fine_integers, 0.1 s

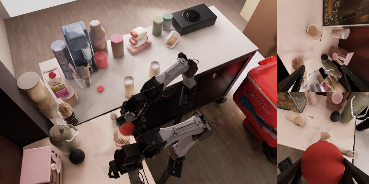R 279 207 225, 35 50 -79, 82 -58 0, 85. L 247 427 269, 42 36 -83, 62 55 55, 92. Camera 125 590 1209, 14 -51 -85, -96 -26 0
27919,20704,22506,-24178,-12478,-8175,8509,24656,42709,26943,11519,25430,7637,9220

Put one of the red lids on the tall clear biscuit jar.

29993,23799,20749,-24870,-12860,-6999,7408,24656,42709,26943,11502,25450,7629,9220
